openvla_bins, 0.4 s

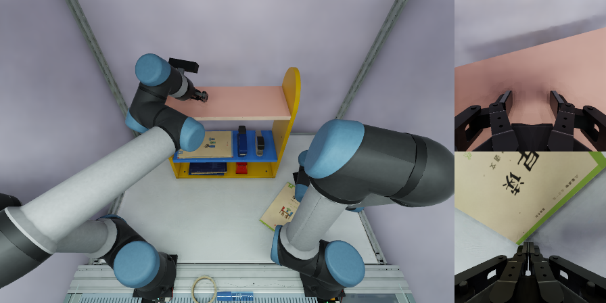R 425 207 957, 41 63 66, 2 -73 68, 1. L -117 -205 771, 23 -2 97, 94 26 -22, 50. Camera 898, -1 -64 -77

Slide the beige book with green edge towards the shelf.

123 136 121 128 134 135 0 128 128 128 128 128 128 151
